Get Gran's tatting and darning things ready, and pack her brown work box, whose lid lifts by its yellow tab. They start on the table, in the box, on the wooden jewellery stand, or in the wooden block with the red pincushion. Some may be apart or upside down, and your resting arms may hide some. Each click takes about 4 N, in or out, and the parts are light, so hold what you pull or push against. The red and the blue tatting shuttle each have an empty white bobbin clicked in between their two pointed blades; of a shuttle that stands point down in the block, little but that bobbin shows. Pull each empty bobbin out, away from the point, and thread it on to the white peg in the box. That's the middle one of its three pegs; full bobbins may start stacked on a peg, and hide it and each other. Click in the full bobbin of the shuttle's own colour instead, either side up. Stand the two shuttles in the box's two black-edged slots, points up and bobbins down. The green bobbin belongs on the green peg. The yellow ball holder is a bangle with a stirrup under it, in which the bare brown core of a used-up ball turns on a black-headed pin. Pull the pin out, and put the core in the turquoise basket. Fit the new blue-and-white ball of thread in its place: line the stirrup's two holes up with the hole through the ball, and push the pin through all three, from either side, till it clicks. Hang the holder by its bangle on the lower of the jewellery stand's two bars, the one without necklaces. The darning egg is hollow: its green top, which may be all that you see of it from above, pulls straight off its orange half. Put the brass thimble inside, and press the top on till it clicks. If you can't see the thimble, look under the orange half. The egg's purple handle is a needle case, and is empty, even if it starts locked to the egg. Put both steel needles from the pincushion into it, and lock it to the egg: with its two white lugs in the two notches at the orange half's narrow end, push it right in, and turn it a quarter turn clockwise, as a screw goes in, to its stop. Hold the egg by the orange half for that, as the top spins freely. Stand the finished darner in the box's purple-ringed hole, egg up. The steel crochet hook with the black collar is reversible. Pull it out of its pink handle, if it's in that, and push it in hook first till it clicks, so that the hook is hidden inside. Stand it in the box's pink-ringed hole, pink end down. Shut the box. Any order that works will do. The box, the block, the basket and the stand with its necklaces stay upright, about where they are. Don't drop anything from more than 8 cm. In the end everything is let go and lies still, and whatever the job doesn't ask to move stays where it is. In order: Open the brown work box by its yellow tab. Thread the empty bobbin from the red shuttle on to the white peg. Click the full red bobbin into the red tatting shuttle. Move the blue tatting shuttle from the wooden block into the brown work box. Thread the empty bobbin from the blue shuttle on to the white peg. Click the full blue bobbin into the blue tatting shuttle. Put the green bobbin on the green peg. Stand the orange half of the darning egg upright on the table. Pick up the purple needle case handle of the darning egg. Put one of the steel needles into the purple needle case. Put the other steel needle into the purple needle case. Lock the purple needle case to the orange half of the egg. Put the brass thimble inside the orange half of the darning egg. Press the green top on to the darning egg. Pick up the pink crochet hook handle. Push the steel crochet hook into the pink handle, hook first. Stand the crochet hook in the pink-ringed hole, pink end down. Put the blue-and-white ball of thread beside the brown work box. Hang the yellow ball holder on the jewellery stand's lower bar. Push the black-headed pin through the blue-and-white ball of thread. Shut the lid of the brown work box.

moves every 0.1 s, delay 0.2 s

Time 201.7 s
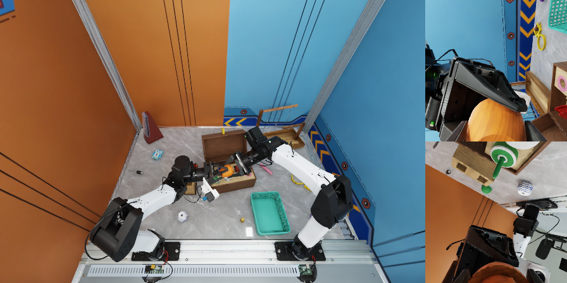C549 R513664346419556483543536417051 L516662345599508512491599509050

R502495503 L499502503
R502496503 L499503503498498501490
R502497503 L499503504498498501490
R502497503 L499503503498498501490
